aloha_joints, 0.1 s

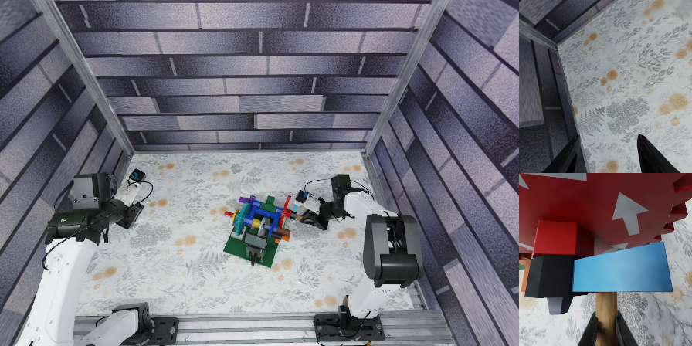R joints -1 98 60 -40 -39 -66, 331 -209 87, 17 62 -76, 93 -35 -8, 17. L joints 6 60 68 -55 0 35, 285 335 272, 67 7 -74, -35 -85 -40, 56. Camera -115 -36 903, 63 -1 -78, -2 -100 0
[0.108, 1.047, 1.182, -0.967, 0.001, 0.615, 0.59, -0.020, 1.715, 1.042, -0.701, -0.683, -1.148, 0.18]

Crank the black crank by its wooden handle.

[0.108, 1.047, 1.182, -0.967, 0.001, 0.615, 0.58, -0.040, 1.719, 1.094, -0.736, -0.693, -1.153, 0.00]
